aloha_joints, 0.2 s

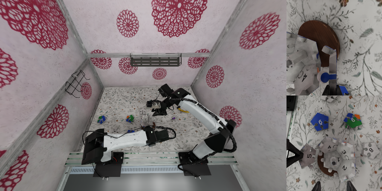R joints 36 97 98 -72 -31 -54, 245 -15 238, -7 57 -82, 99 10 -2, 34. L joints -76 94 69 -58 -24 17, 140 18 110, 44 0 -90, -90 4 -44, 8. Camera -56 59 799, 64 0 -77, 0 -100 0
[-1.333, 1.642, 1.201, -1.014, -0.421, 0.302, 0.09, 0.625, 1.695, 1.713, -1.252, -0.537, -0.935, 0.36]

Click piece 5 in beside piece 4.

[-1.333, 1.642, 1.201, -1.014, -0.423, 0.302, 0.00, 0.637, 1.720, 1.727, -1.276, -0.505, -0.969, 0.36]
